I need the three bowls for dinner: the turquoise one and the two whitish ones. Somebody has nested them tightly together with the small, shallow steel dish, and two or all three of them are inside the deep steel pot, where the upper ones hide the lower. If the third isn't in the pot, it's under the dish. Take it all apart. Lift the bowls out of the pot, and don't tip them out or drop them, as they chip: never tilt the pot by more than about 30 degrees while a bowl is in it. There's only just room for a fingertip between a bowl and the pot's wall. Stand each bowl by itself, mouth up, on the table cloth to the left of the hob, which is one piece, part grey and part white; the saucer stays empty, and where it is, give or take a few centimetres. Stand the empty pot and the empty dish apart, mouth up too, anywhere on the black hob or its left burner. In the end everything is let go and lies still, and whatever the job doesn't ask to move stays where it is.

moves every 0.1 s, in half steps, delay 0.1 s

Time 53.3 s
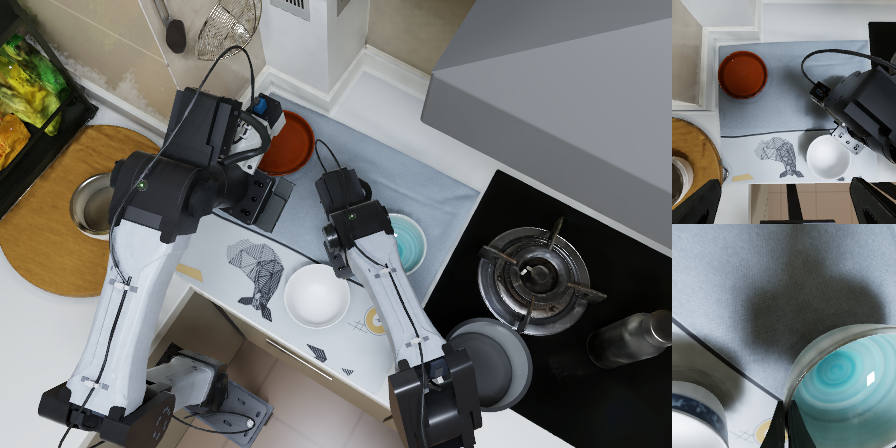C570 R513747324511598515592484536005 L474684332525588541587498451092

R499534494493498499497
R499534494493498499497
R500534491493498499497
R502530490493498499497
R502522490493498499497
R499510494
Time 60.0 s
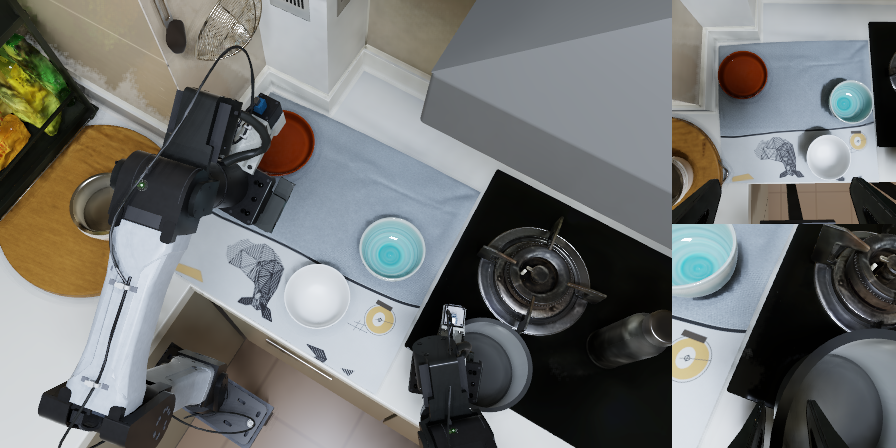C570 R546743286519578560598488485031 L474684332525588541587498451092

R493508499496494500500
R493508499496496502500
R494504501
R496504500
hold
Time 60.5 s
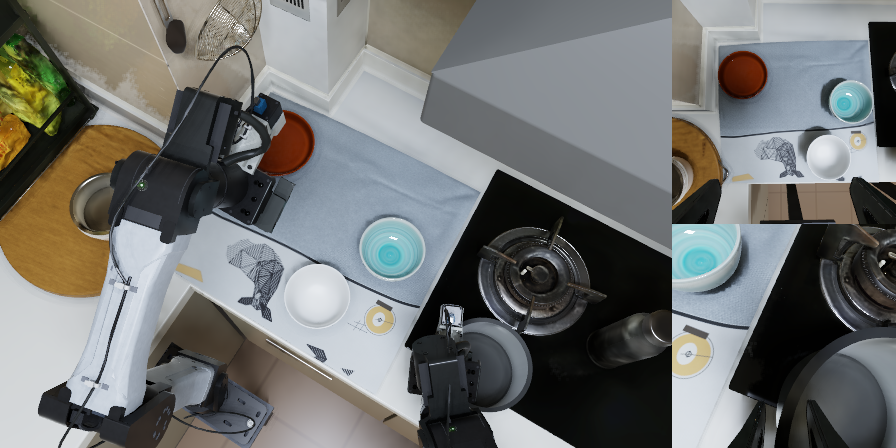C570 R545744286517579559598488487031 L474684332525588541587498451092

hold
hold
R500498500500500500469
R500498500500500500469
R500500500500500500489
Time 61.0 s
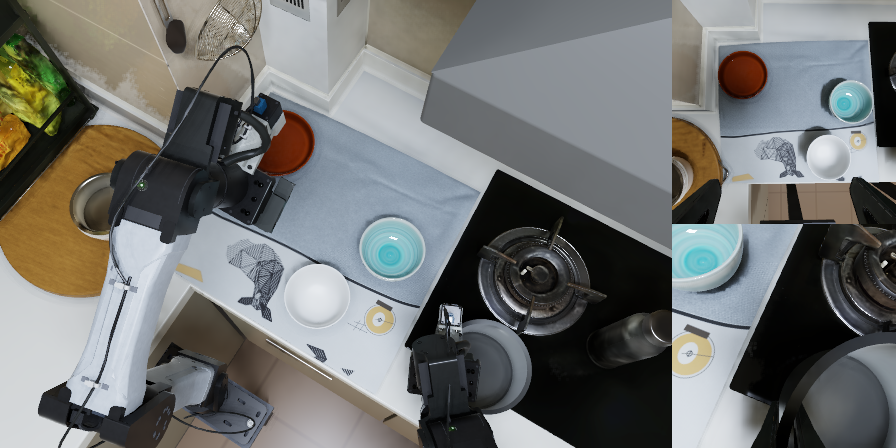C570 R545744286518579559598487487012 L474684332525588541587498451092

R497500499499500503490
R497500499499502503490
R495450512509502504490
R493398524520502508490
R494362526524502507490
R497332533530502505490
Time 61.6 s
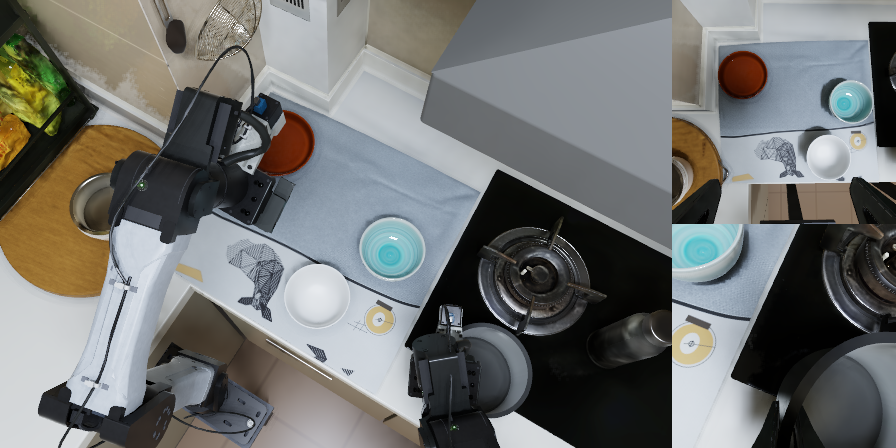C570 R544739284515581556599490488011 L474684332525588541587498451092

R504374520517502498490
R507432505503502494490
R510466502501502493490
R507470510506502494490
R506464520512502496490
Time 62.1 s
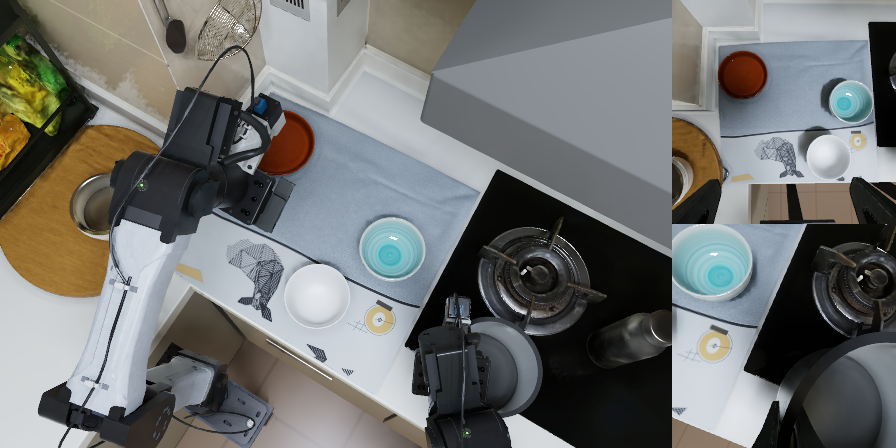C570 R544729283515583554599490488011 L474684332525588541587498451092

R506462520513502495490
R506464520512502493490
R508464519512502493490
R508468516511502494490
R510480510506502494490
R507488505504500495490
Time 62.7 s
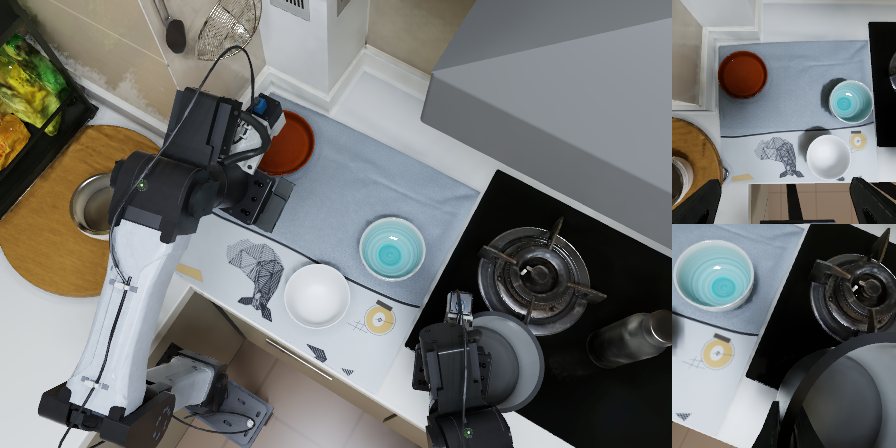C570 R544725286516580557599490487011 L474684332525588541587498451092

R504492503
R501496502
R501496502
hold
hold
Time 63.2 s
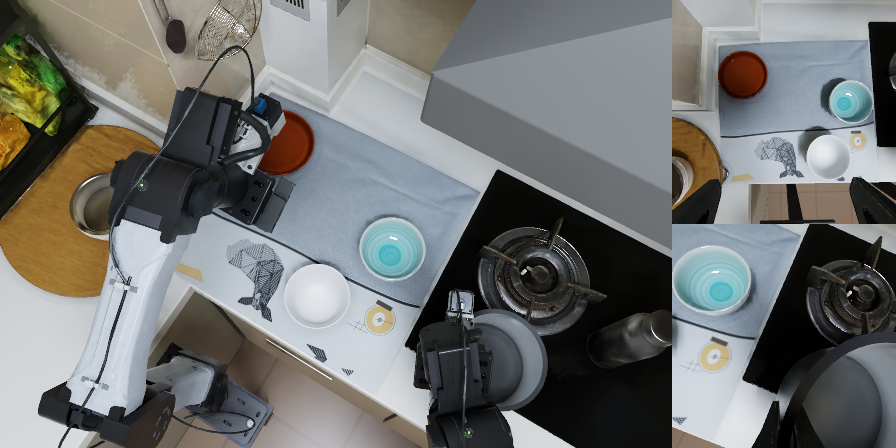C570 R545724286517580558598488487011 L474684332525588541587498451092

hold
R518508525497502499490
R534516552493504499490
R562516587491504500490
R575516607490500503490
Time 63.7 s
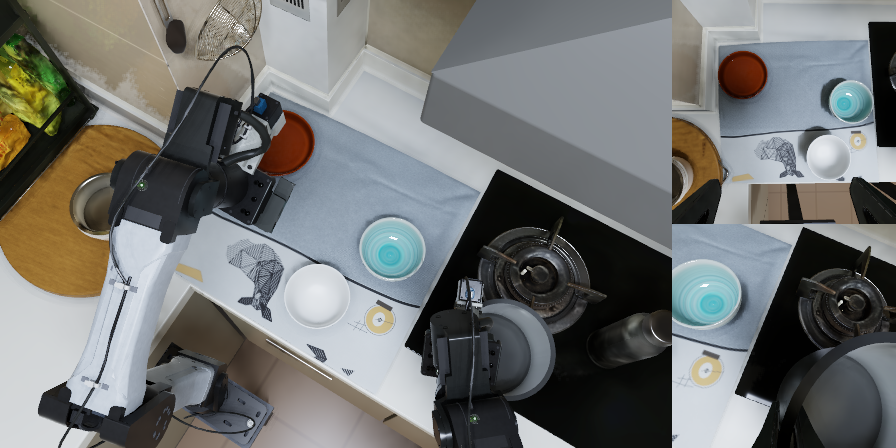C570 R551724294521579557598487482011 L474684332525588541587498451092

R583508621493498504490
R581504627494496506490
R578508626494494506490
R577512624494494506490
R546566569489494508490
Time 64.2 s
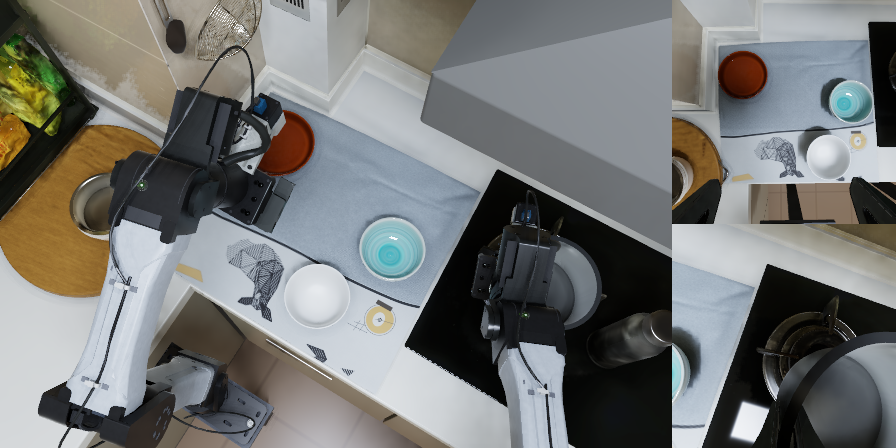C570 R572723321524580555596486477011 L474684332525588541587498451092

R515620515484492508490
R492584498493492508490
R488534499501492506490
R492506502503496505490
R491510496501496506490
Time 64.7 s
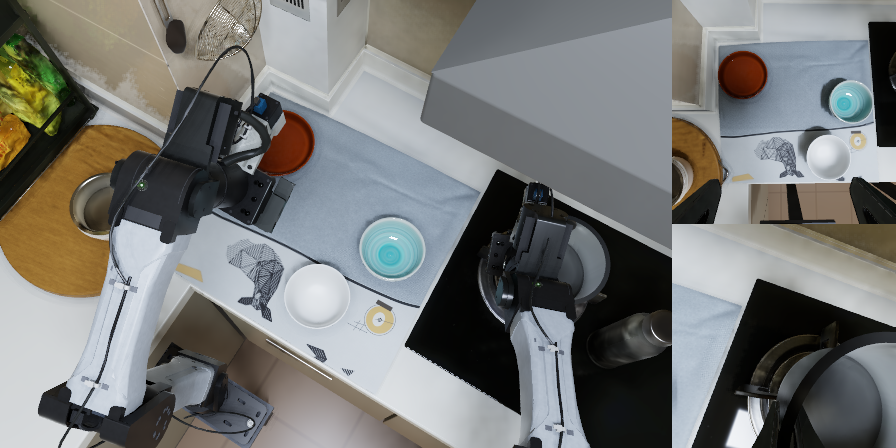C570 R576729328524578557597486479011 L474684332525588541587498451092

R491512491499496507490
R491514491497496506490
R490516490497496506490
R492514489497498506490
R492514489497498506490
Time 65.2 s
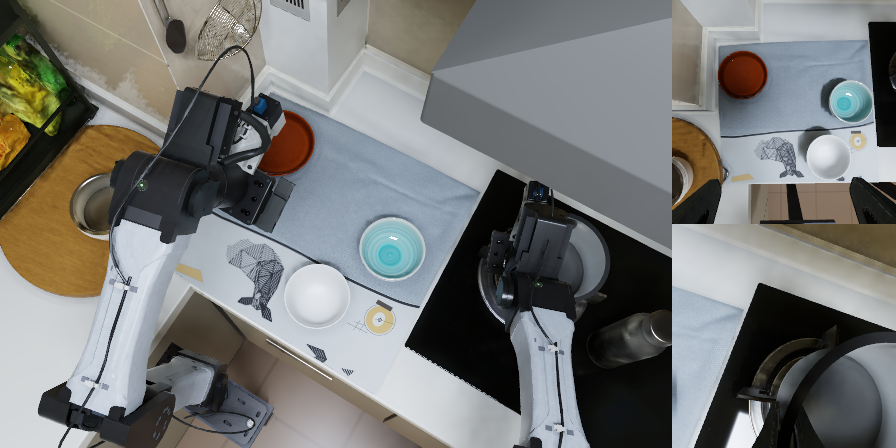C570 R575729328523578558597487480011 L474684332525588541587498451092

R494512489
R496506493
R496506493
R496506493
R497506495
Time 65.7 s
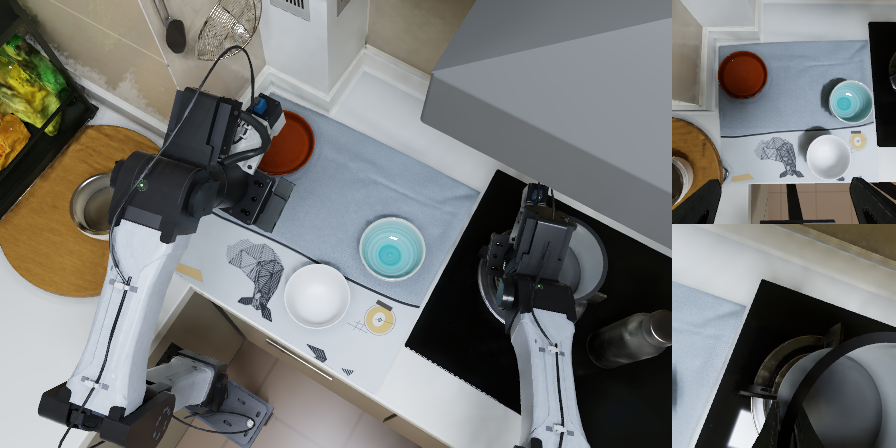C570 R575730327522579558597488480011 L474684332525588541587498451092

R498506496
R501506497
R501506497
R499506498
R499506498
R501506497
R499506498
R499506498
R499506498
R499506498
R499506498
R501506497
R501506497
R499504498498500501534 L474516502497490495485
R499506498498500501534 L448532505493480490485
R497474495504500500522 L411558507487464480467
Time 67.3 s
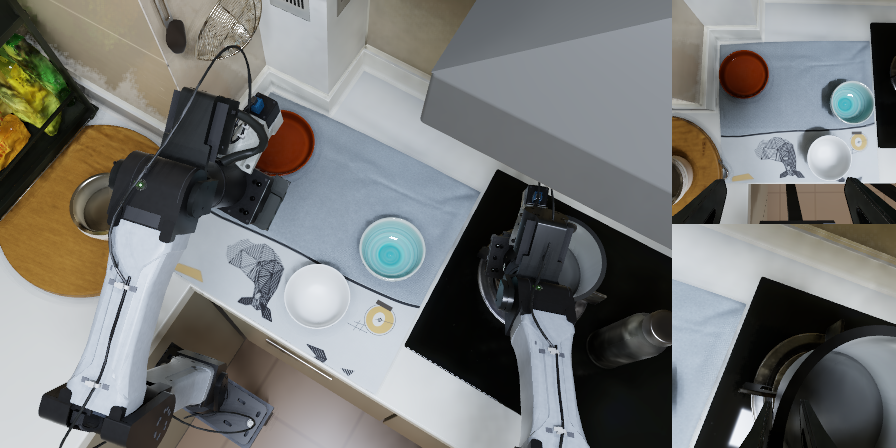C570 R575731326521580556597488480044 L470687333524588541590496456078

R494436494513498495500 L391570508483456473473
R497388472520498496500 L381578511482452466470
R498350458527498495500 L388580519483454464482
R519364422518506500513 L392584531484454461484
R537398392506514506513 L393590541481452460491
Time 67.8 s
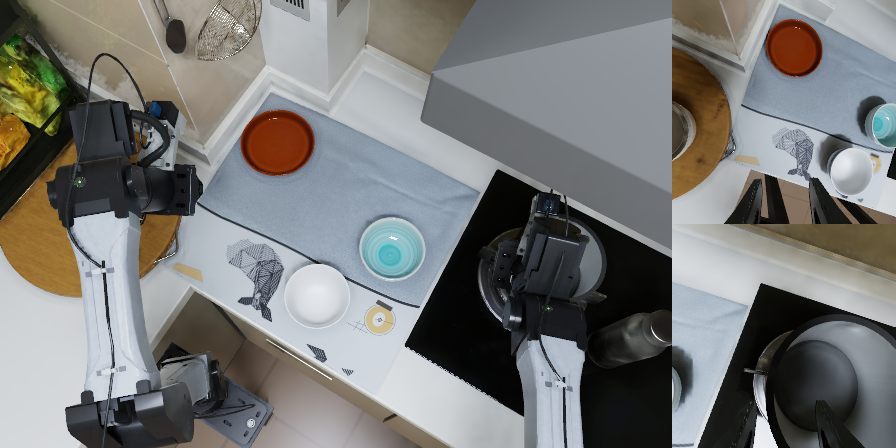C570 R575714316523576561597490477051 L442702337522589540597477496030

R550432373497518511517 L394592547481450460495
R549446372493520513511 L394590552481448460500
R546446374493518513516 L398592552482450462500
R545442376495516512511 L399592554487452466500
R547432384498514510515 L421570547495466478500
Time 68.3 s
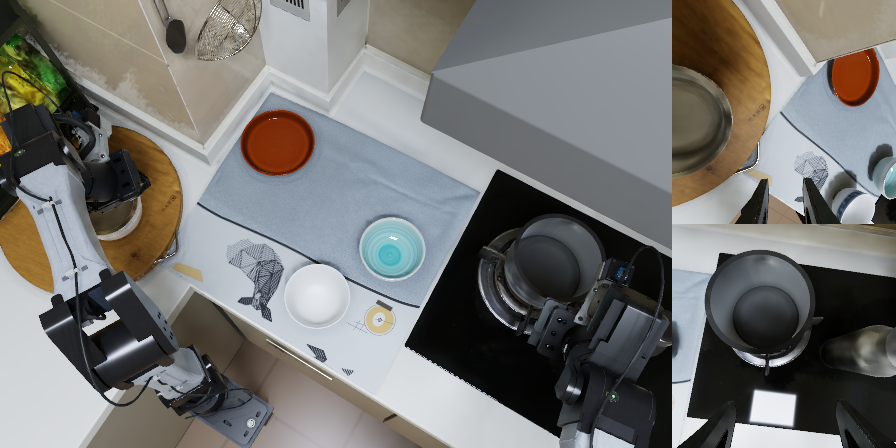C570 R587706284524586546591497458078 L418725347529589535585459534025

R550422390501512506510 L441550538501478486500
R540426418505504502510 L468520526504490491500
R532438440505498497505 L483502518506494494500
R516454478506490494500 L491490514505496497500
R507464501507488492500 L493488513505498497500
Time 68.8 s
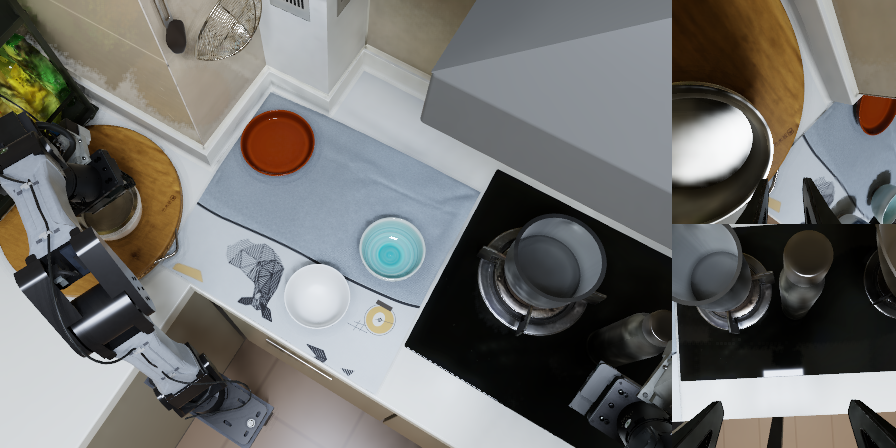C570 R595698262523589538584502446092 L411733350530589535580456542025

R500470513507488492500 L493488513505498497500
R502472512507490492500 L492490511505498497500
R502472512507490492500 L495496507
R502472512505492493500
R503478510506494494500
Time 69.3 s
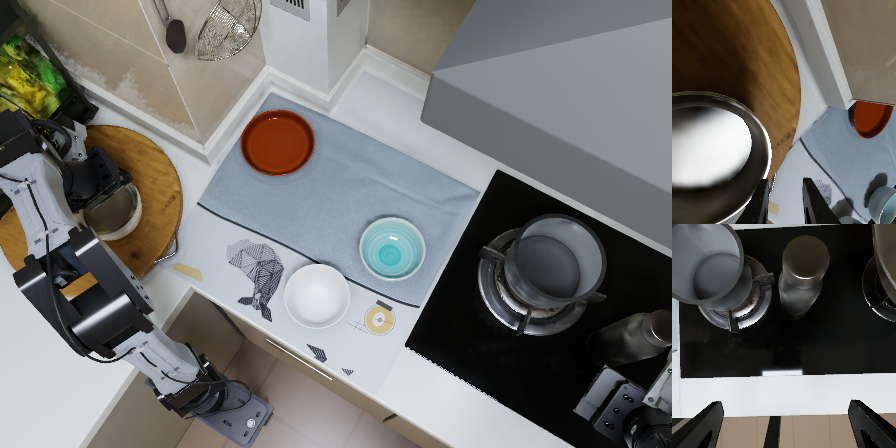C570 R595696263524588541586501449092 L410731352531588537579455541025

R501488506503496496500
R500498504
hold
hold
hold
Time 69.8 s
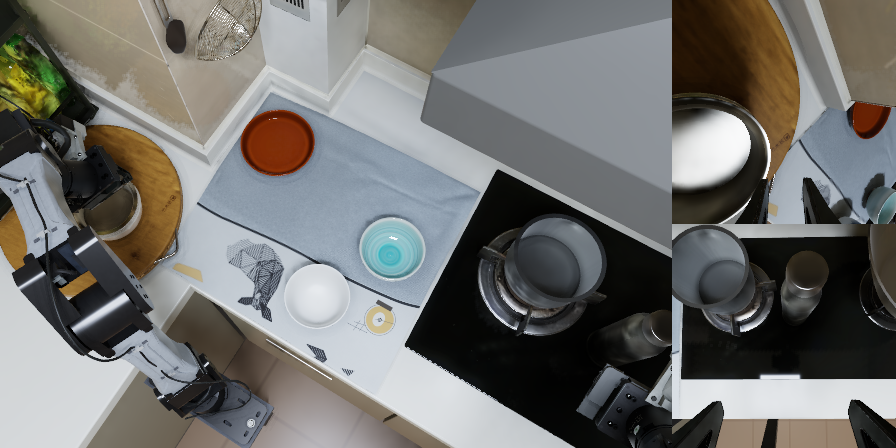C570 R595695264524587543587500450092 L410731352531587538579454541025

hold
L509532491496500497500
L517562482494500492500
L521580480492500489500
L523582479489500488500
L517564484494500492500
L517552484494500494500
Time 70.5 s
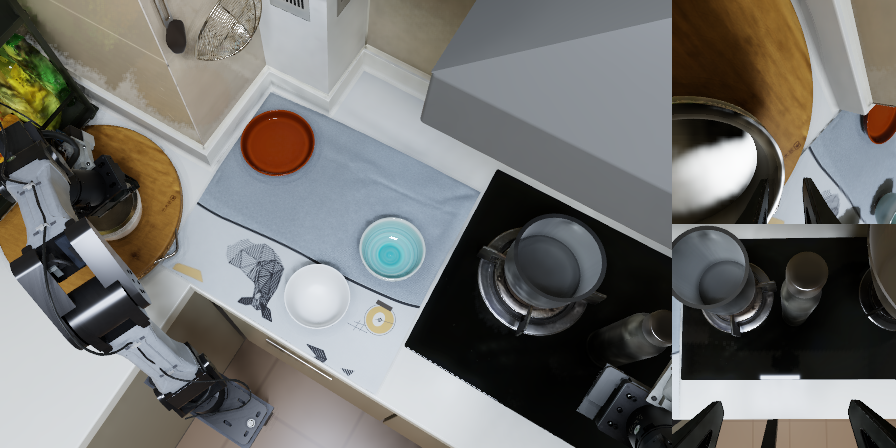C570 R596695264524587543587500450092 L411742352533587537578453542025

L509532495500500496500
L499518507504500500500
L502512504
L506512494
L509512491
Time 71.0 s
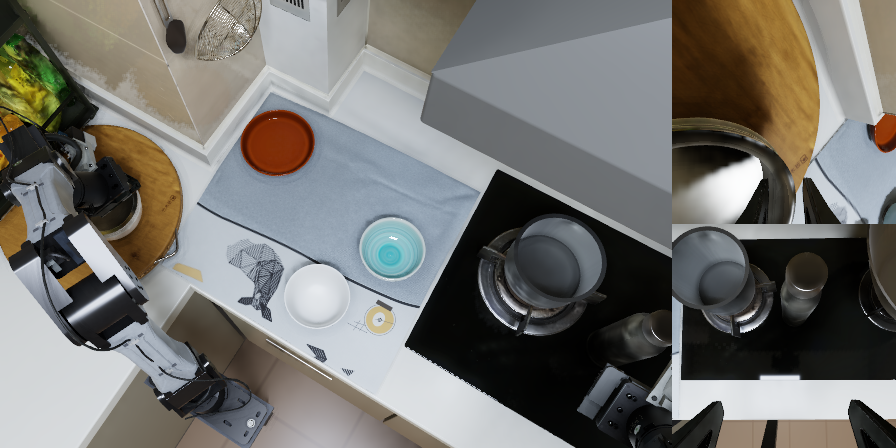C570 R596695264524587543587500450092 L410744354532586540578452540025

L509512491
L509512491
L509512491
L509512491
L507510492
L504506495
L503504496
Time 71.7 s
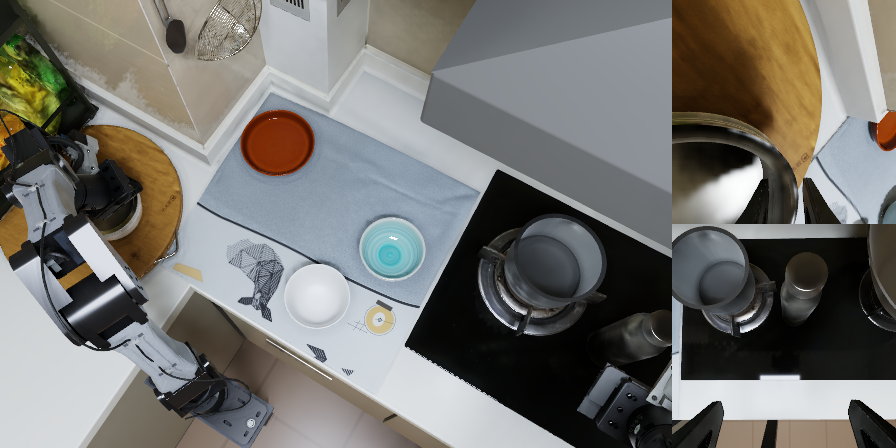C570 R596695264524587543587500450092 L411745353532586539578452541025

L503502496
hold
hold
hold
L492484511504500503475
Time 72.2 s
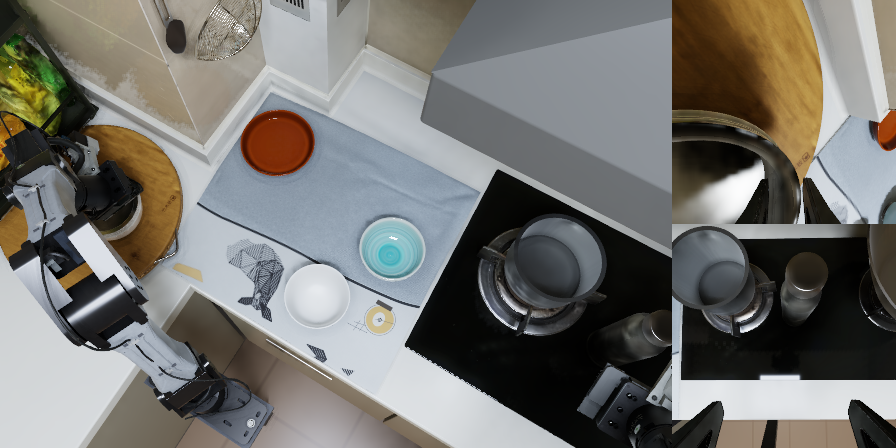C570 R596695264524587543587500450092 L411745353533586539578452541025

L483466523507500505475
L496468514504502512481
L509474504500504516482
L503450510496502531483
L495422521494500544490
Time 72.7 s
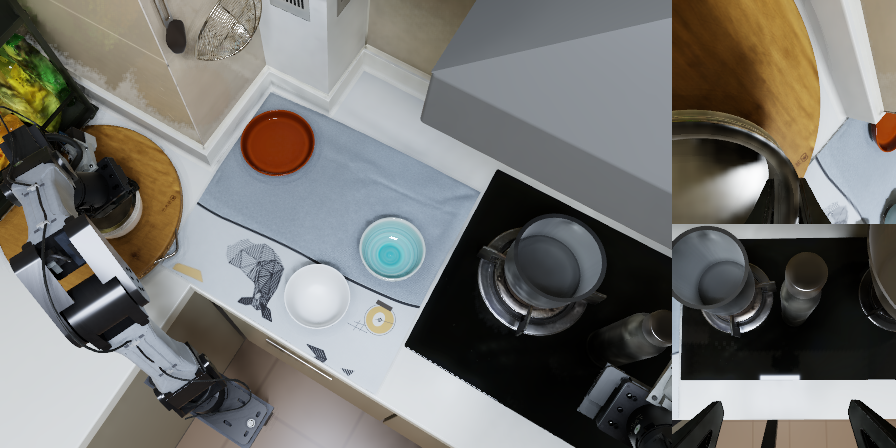C570 R596695264524587543587500450092 L410742354528588539581456540016

L493402517485498560484
L489386517479494575486
L485414501478494557489
L476446488479490534491
L466466487488488520491
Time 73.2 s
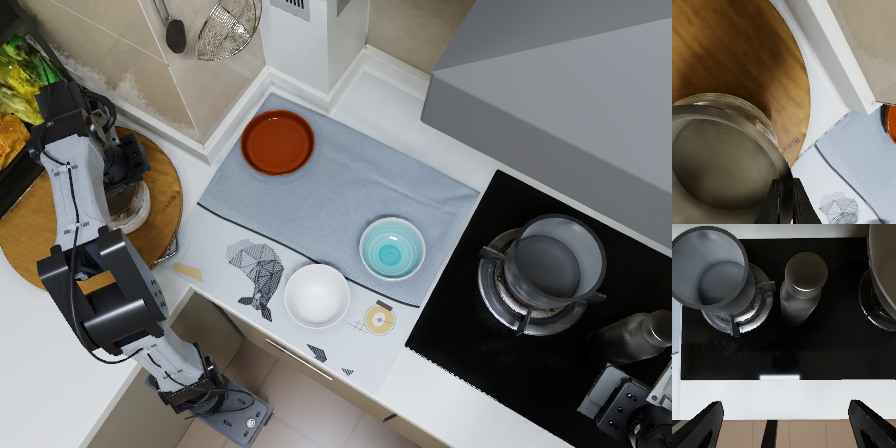C570 R596695264524587542587500450092 L415731353506597522589485542010

L468474499498492517491
L472478508501494515491
L477478508502496512491
L477478508502496512491
L478478510504498512491
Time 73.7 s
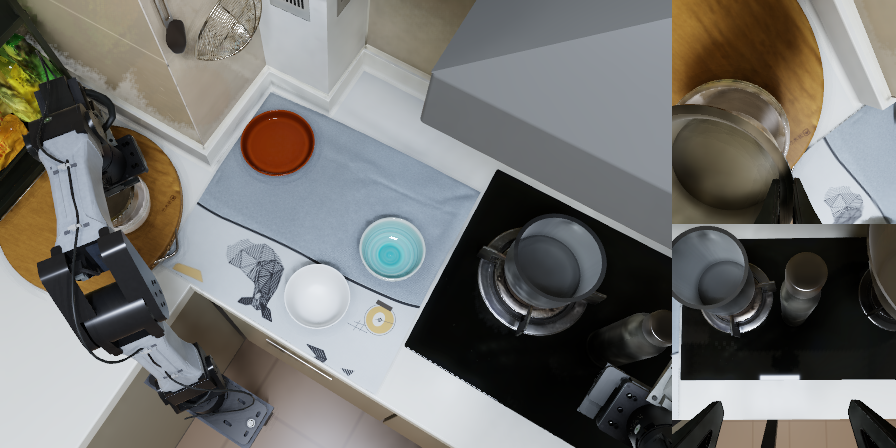C570 R596695264524587542587500450092 L413730352502598520589489545010

L483482507503498510491
L488488504501498506491
L494492501
L497496499
hold
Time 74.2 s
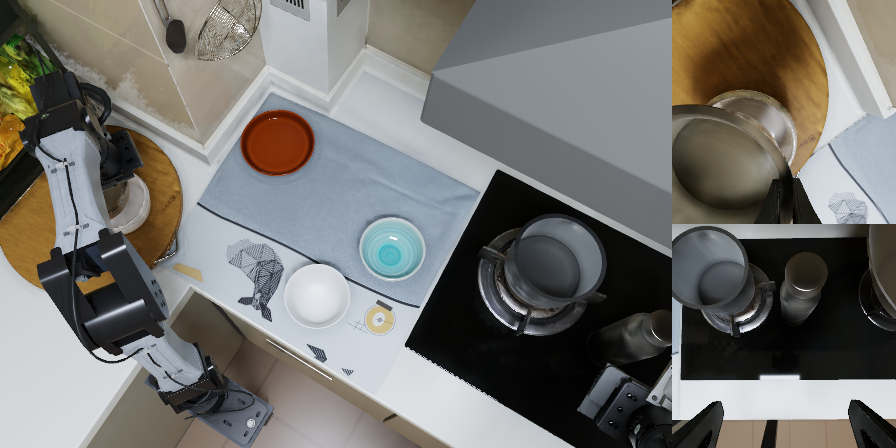C570 R596695264524587542587500450092 L411728353497598521589493546010

hold
hold
L537508476500514496491
L573514450500528491491
L612512420501548493491
L636498414509564495491
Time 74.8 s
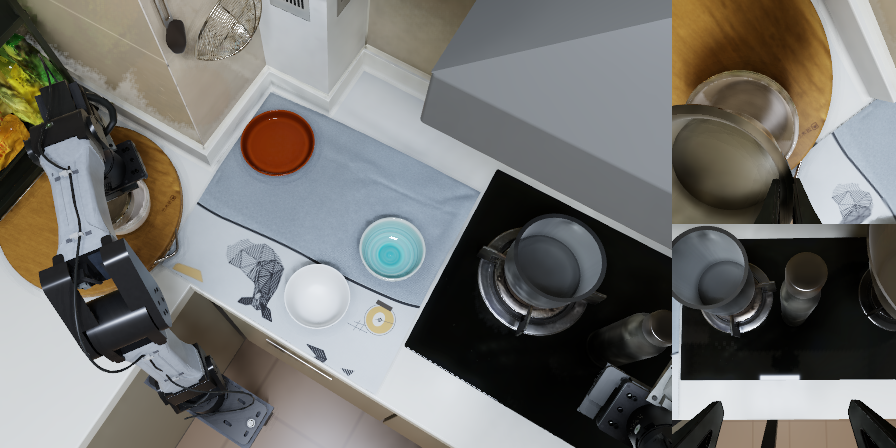C570 R596695264524587542587500450092 L417731345500599517591493540010

L646492413512574496491
L646498409512578496491
L645506407507580496491
L648512403504580495491
L643514410504578500491
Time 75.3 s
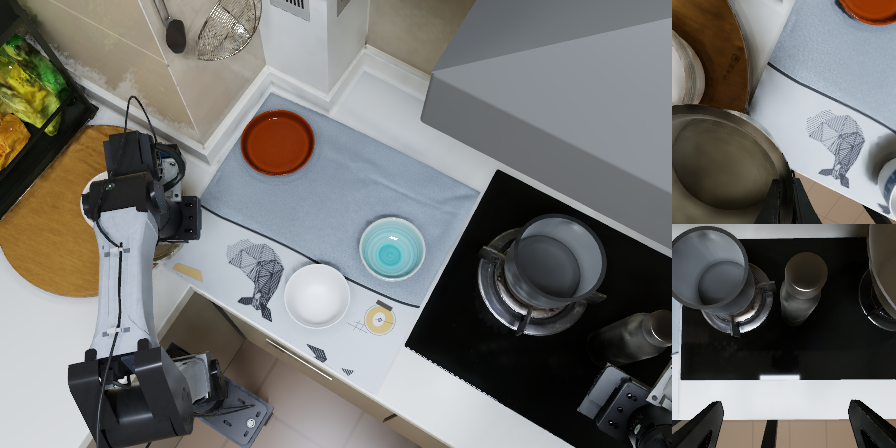C570 R596695264525587542587500450092 L445728327508597521599493492010

L637516413504574503491
L636518419504570503491
L633522422502566504491
L640516435502560504491
L646510451504558503491
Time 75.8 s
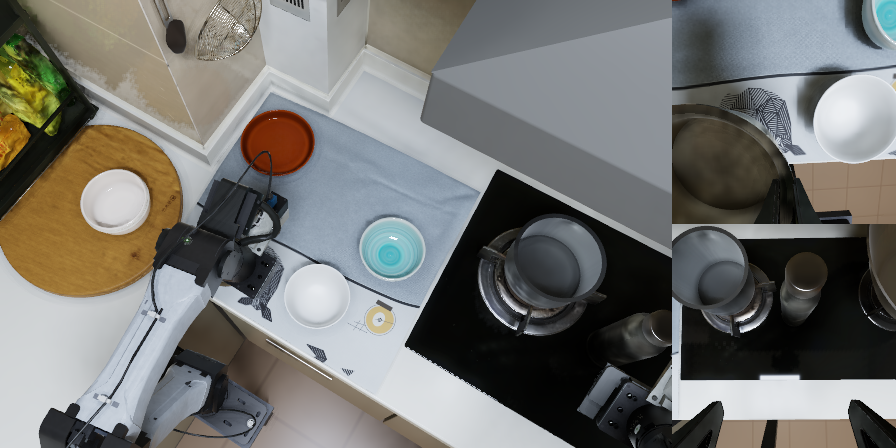C570 R596695264525587542587500450092 L476728311519596519580496440010

L646512451504554503491
L646510451506554503491
L648506446507556501491
L648506446507558501491
L649508443507560501491
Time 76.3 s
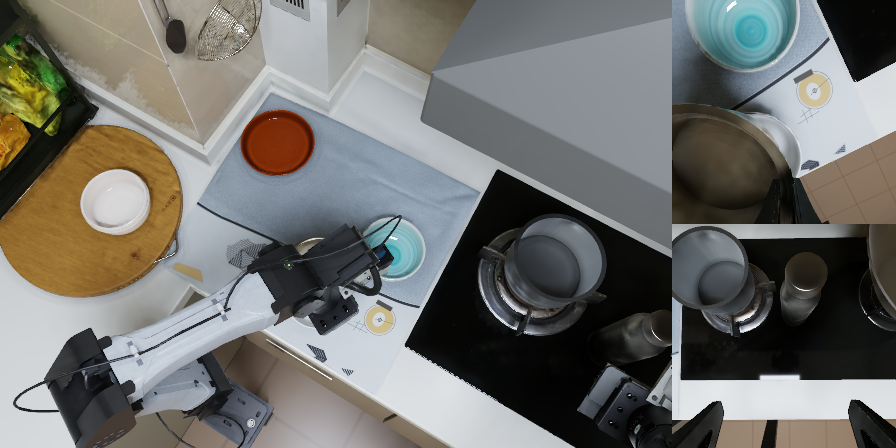C570 R596695264525587542587500450092 L508731300523597511547499412010

L650508441507562501491
L650508433505566497491
L653508430503570496491
L649514430501572497491
L646522429501572497491
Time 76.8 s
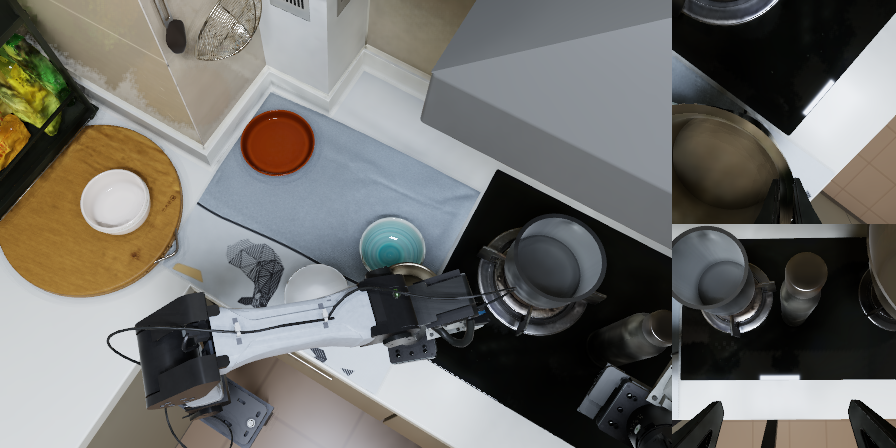C570 R596695264525587542587500450092 L539734288525597504508502400010

L590572439499558503491
L535616447498544508491
L494626472498524513491
L473626487499514514491
L494572492501510502491
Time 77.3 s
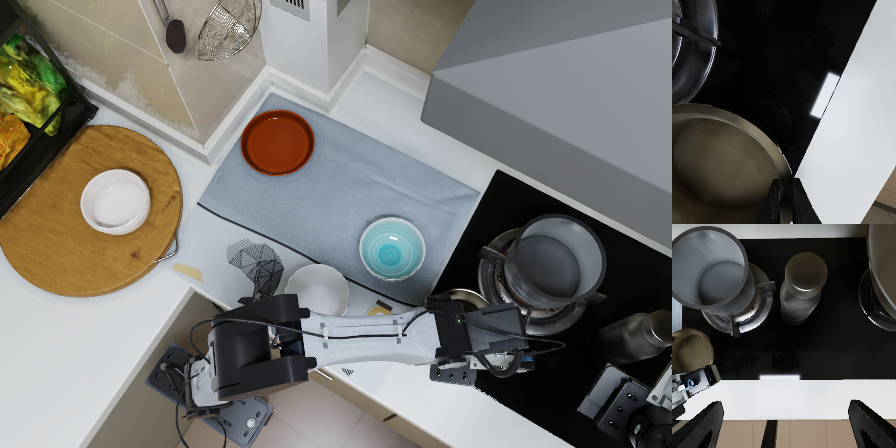C570 R596695264525587542587500450092 L551751283524597501486504401010

L514520492502508492491
L508510489500506496491
L498514488500506500491
L496514488499506503491
L494514489499506503491
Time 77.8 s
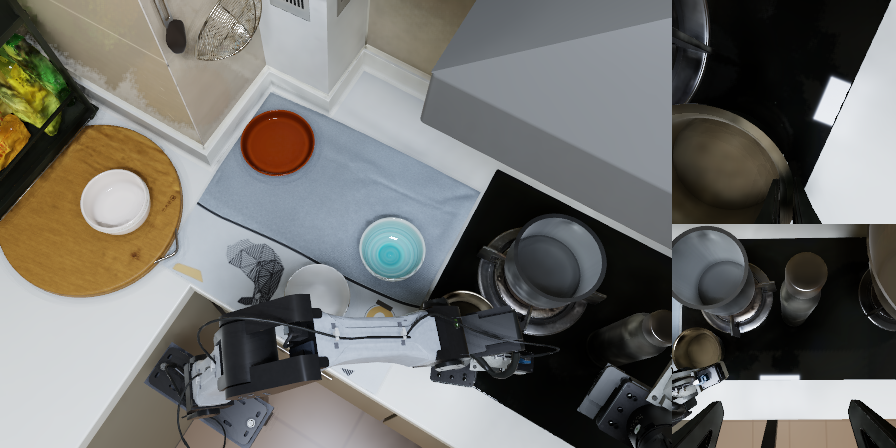C570 R596695264525587542587500450092 L554752283528596502485506401010

L493514488499506503491
L495514487499506503491
L494514489
L493514490
L494512492
L494512492
L494510492
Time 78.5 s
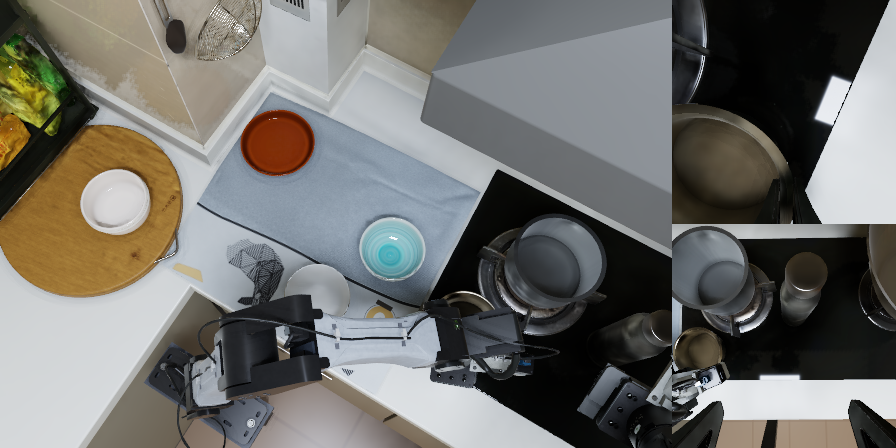C570 R596695264525587542587500450092 L554753283528596502484507402010

L492510493
L492510493
L492510493496502502519
L492510493496502502519
L492508493496500502514
L502498495
L505496497
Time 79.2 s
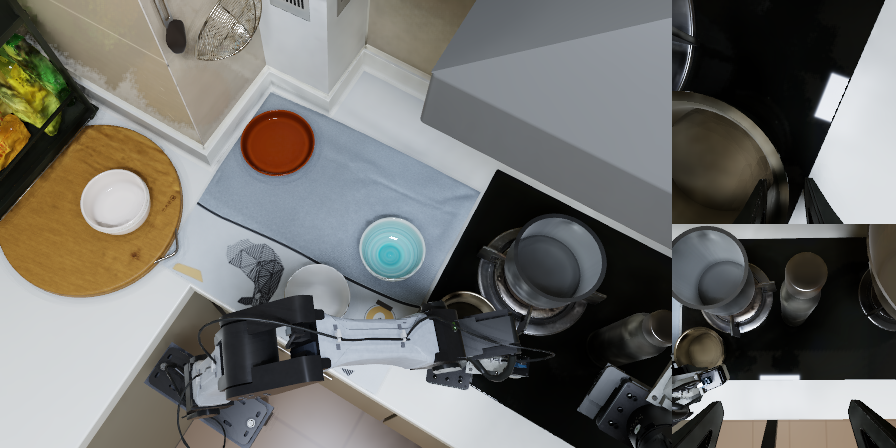C570 R596695264525587542587500450092 L553754283527596501483506402027

L504496498
L502468499
L497440499
L474406511499488498500
L465370528501476488500
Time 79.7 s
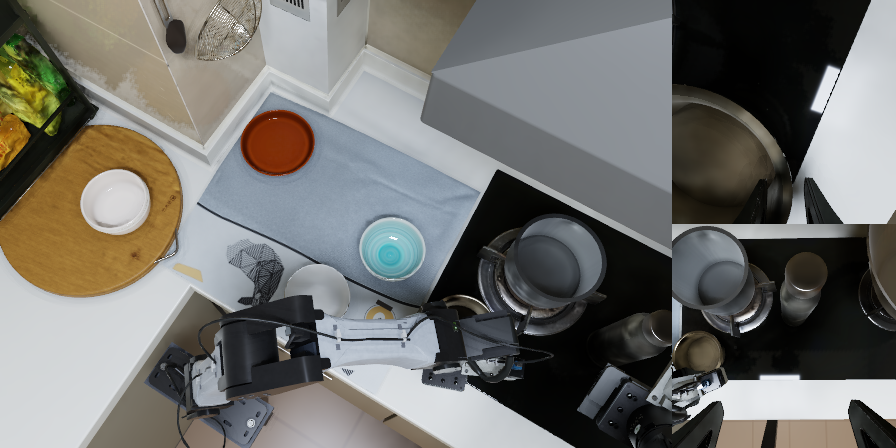C570 R596695264525587542587500450092 L548754281519598499483503402027

L437374552502456483500
L410400573504440482500
L371444582501428493500
L353468581500424500500
L353472581501422502500
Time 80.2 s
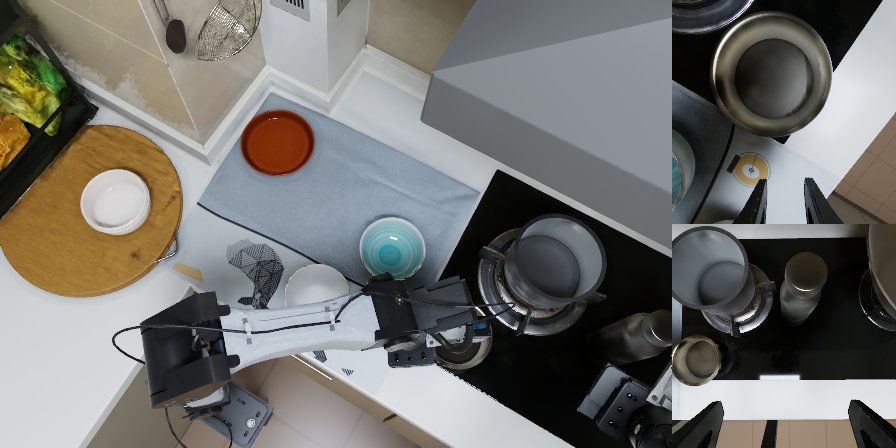C570 R596695264525587542587500450092 L528737291524597504515501401027

L355466582503422501500
L356466583504424500500
L354470580504426500500
L351472577504426503500
L352474575504428503500
